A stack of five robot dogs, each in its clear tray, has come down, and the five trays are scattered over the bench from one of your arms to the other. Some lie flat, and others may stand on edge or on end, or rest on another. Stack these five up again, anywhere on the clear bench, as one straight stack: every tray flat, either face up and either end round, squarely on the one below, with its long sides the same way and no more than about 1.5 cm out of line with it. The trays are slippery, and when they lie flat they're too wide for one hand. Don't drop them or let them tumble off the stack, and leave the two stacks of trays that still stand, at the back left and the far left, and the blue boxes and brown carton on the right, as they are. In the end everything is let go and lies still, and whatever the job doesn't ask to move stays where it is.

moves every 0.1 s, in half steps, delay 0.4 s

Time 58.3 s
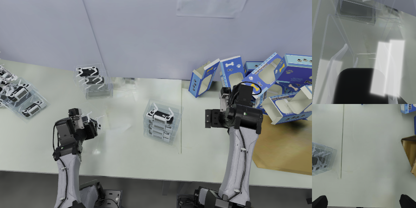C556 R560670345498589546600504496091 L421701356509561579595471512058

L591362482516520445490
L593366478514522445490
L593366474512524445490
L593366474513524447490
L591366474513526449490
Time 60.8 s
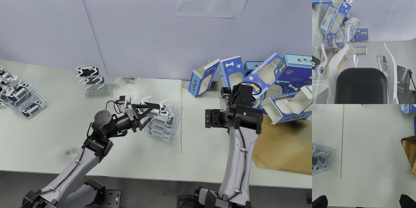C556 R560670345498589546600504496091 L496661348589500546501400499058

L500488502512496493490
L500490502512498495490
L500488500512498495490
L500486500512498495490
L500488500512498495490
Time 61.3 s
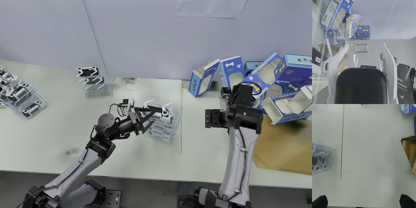C556 R560670345498589546600504496091 L498665347590500544500400500058

L500484500514498495490
L500478500514498495490
L500472500514498495490
L500470500514498493490
L500470500514498495490
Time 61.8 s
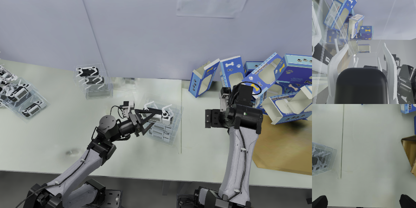C556 R560670345498589546600504496091 L498668347590501544500400501058

L500470500514498495490
L500472500512498495490
L500472500512498495490
L500472500512498495490
L500472500512498495490
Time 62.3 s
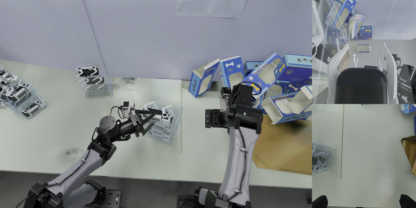C556 R560670345498589546600504496091 L498668347590500544500400501058

L500472500512498495490
L500474500512498495490
L500478500510498495490
L500482500508498497490
L498486500506498498490
L498488500
L498490500
L498490500
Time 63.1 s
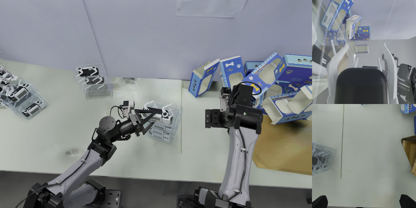C556 R560670345498589546600504496091 L498667347589498545498400498058

L498490498
L498492498
L498492500
L500490498
L500492498
L498492498
L498492498
L498492500
L502496500
L504502498
L506506498
L508516497
L508518499
L504514502
L500506502
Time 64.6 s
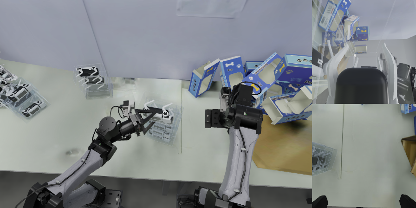C556 R560670345498589546600504496091 L498666347589496545497400496058

hold
hold
hold
L498518502
L500536504
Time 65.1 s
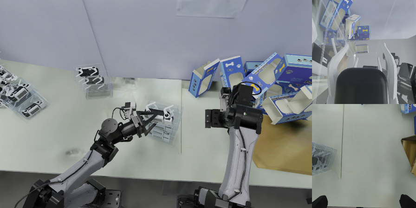C556 R560670345498589546600504496091 L500668346589496545497400497058

L500542504498500502490
L500534504498500504490
L498520502498500502490
L498526502496500504490
L500524502496500504535
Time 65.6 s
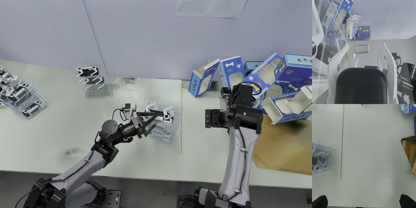C556 R560670345498589546600504496091 L500674346589498545498400498058

L500524502494500504535
L500524502494500506529
L498522502494500506500
L498522502494500506500
L500522502494500506500
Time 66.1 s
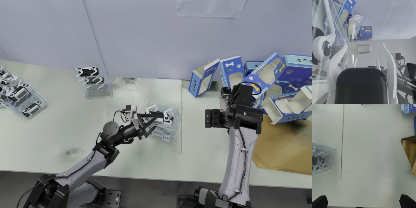C556 R560670345498589546600504496091 L500674346589497545498400497077

L500522502494500506500
L494522504492484507500
L490524505492470505500
L484524505492456505500
L475522510490448507500
L467520516490440507500
L459524521490436507500
L457530517489436509500
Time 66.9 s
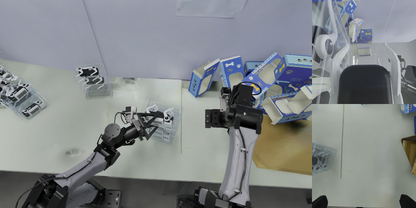C556 R560670345498589546600504496091 L500675346586496551497400497091

L455530515489436509500
L462526504491440509500
L470526496491446509500
L479526489491450511500
L485526487491452511500
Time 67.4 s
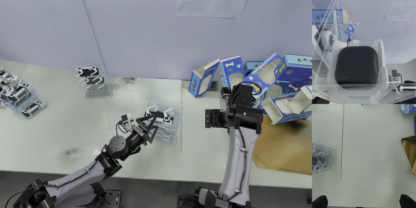C556 R560670345498589546600504496091 L498673344565494575495400497091

L495524486493454512500
L499512486495454510500
L492496497515462547500
L484490505534472586500
L481492511546480621500
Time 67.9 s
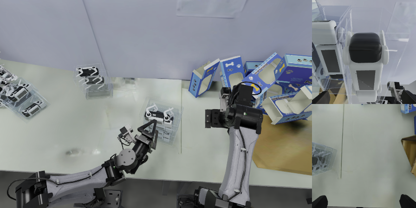C556 R560670345498589546600504496091 L499677339546498589497400499091

L491496509551488643500
L497498508552492653500
L500498506552494659500
L502500506553494663500
L502498504553496663500
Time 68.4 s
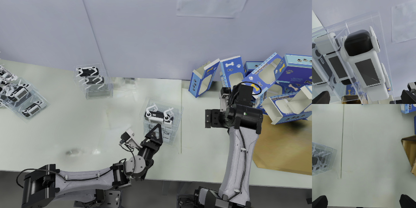C556 R560670345498589546600504496091 L498676337533498594540410484091

L511496521540498622500
L516494533525500579500
L518496535513500545500
L524496531506504526500
L526494526503506516500
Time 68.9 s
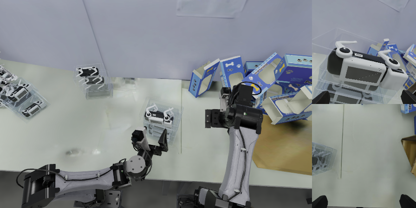C556 R560670345498589546600504496091 L498676338532497595592480468091

L524494527501506510500
L521496519501506508500
L519496517499506508500
L519496519499506508500
L518496523499506508500
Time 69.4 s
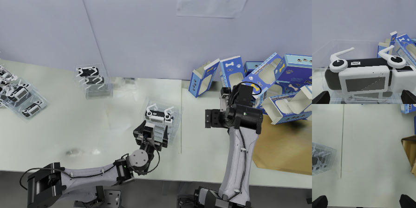C556 R560670345498589546600504496091 L499676343530497595595497470091

L518502525499506508500
L517504521499506508500
L517502515499506508500
L517498509498506506500
L514494507498504506500
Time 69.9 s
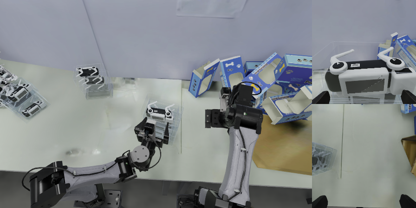C556 R560670345498589546600504496091 L500675346530497595595497470091

L514496507498504506500
L512498507498504506500
L512502505498504506500
L512502505499504508500
L512502505499504508500
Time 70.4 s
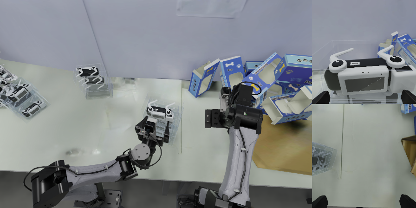C556 R560670345498589546600504496091 L500675348530497595595497470091

L512502505499504508500
L512502505498504506500
L512502505498504506500
L510502505498504506500
L508502505498504506500
L508502505498504506500
L508502505498504506500
L508500505498504506500
L508502505498504506500
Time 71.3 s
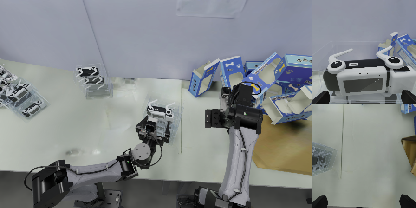C556 R560670345498589546600504496091 L501676348530497595595498470091

L508502503498504506500
L508502503498504506500
L508502503498502506500
L508502503498502506500
L508502503498502506500
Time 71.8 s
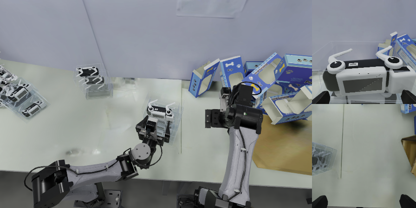C556 R560670345498589546600504496091 L501676348531497595595498469091

L508500503498502506500
L506500504498502504500
L506504504498502506500
L504508504496502506500
L504508504496502506500
L490510477497500508500
L477510449495496510500
L473510452495496510500
L460508442497492510500
L452516445495490512500
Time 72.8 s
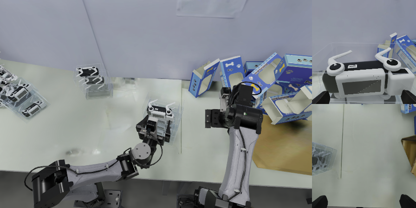C556 R560670345498589546600504496091 L501675348531497595595498469091

L454520437495490514500
L461520458495490514500
L464524468495490514500
L470528472495492516500
L476522467497496512500
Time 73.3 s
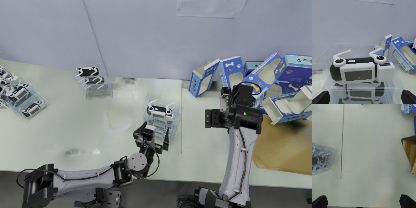C556 R560670345498589546600504496091 L499671337533496594594496467091

L476520471497496510500
L477522479497496510500
L479524481497496512500
L479522483499496510500
L481522483499498510500
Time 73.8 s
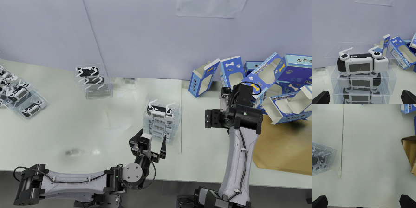C556 R560670345498589546600504496091 L496669329533496594594496467091

L481522485499498510500
L481522489499498510500
L484524493499496510500
L486526497499496512500
L488528499499496512500
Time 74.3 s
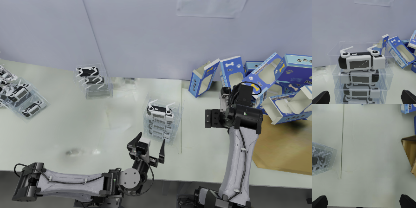C556 R560670345498589546600504496091 L495668324533497594594496467091

L488528501499498512500
L490526499499498512500
L490526499499498512500
L490526499499498512500
L490526499499498512500
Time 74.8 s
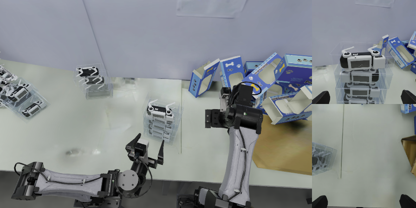C556 R560670345498589546600504496091 L494667323533496594594495467091

L490526499499498512500
L490526499499498510500
L490524499499498510500
L490524499499498510500
L490524499499498510500
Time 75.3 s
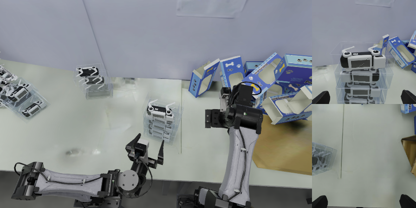C556 R560670345498589546600504496091 L494667323533497594594496467091

L490524499499498510500
L490524499499498510500
L492522501499498510500
L494516500501500508500
L498510500
L498506500
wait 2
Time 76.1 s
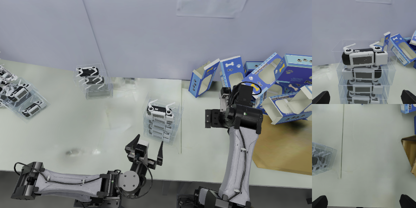C556 R560670345498589546600504496091 L493670323532498595595499468091

hold
hold
hold
hold
hold
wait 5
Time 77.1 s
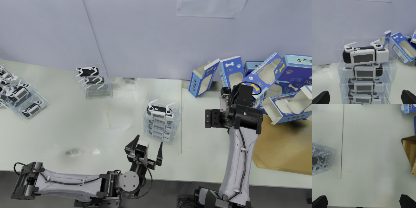C556 R560670345498589546600504496091 L493671323532498595595500468091

hold
hold
hold
hold
hold
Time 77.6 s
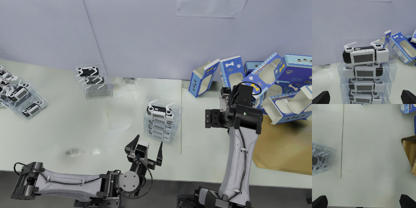C556 R560670345498589546600504496091 L493671323532498595595501468091

done
